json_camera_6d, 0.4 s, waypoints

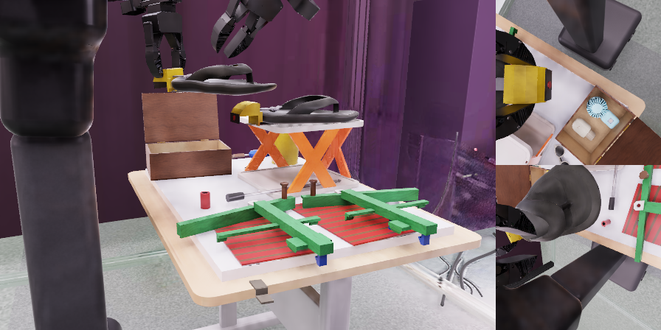R -50 -240 894, -60 70 40, -66 -15 -73, 29. L -195 -223 1072, 7 97 22, 60 -22 77, 54. Camera 336, 0 -97 -24
{"right": {"position": [-0.050, -0.240, 0.894], "rotation": [0.451, 0.702, -0.551, -0.664, -0.148, -0.733], "gripper": 0.029}, "left": {"position": [-0.195, -0.223, 1.072], "rotation": [-0.797, -0.081, 0.599, 0.600, -0.217, 0.770], "gripper": 0.054}}

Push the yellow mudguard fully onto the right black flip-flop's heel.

{"right": {"position": [-0.016, -0.239, 0.877], "rotation": [0.301, 0.760, -0.577, -0.770, -0.163, -0.617], "gripper": 0.030}, "left": {"position": [-0.190, -0.225, 1.073], "rotation": [-0.820, -0.068, 0.569, 0.568, -0.228, 0.791], "gripper": 0.013}}
